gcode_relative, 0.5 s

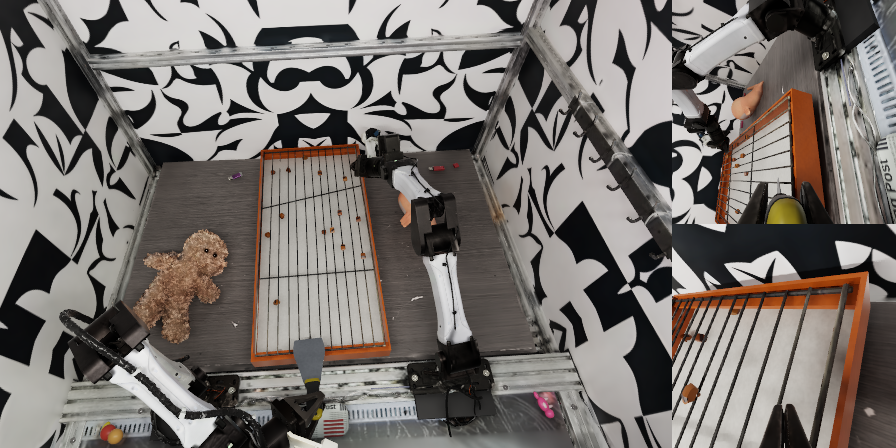R 644 -126 81, 60 57 -57, 30 -81 -50, 0. L -60 8 158, 57 -75 -34, -50 1 -87, 20. Camera -187 -31 980, 56 -2 -83, -6 -100 -1

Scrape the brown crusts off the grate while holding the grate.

T1 G91 G1 X-0.8 Y0.0 Z0.0 A0.0 B0.0 C0.0 S0.1
T2 G91 G1 X61.4 Y-2.0 Z-6.1 A-0.6 B-0.5 C-7.0 S0.0
